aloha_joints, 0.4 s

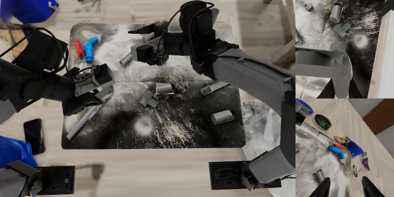R joints 27 103 62 12 -44 -69, 364 15 153, 24 91 -35, 73 7 67, 54. L joints -26 76 58 -53 31 43, 213 115 136, 2 -57 -82, -96 -23 14, 22. Camera 56 -4 712, 26 -2 -97, -3 -100 2
[-0.458, 1.326, 1.006, -0.923, 0.539, 0.753, 0.24, 0.476, 1.803, 1.073, 0.212, -0.762, -1.196, 0.59]

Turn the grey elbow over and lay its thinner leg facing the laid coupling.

[-0.310, 1.446, 1.027, -0.368, 1.163, 0.739, 0.00, 0.396, 1.720, 0.869, 1.076, -1.146, -1.388, 0.59]
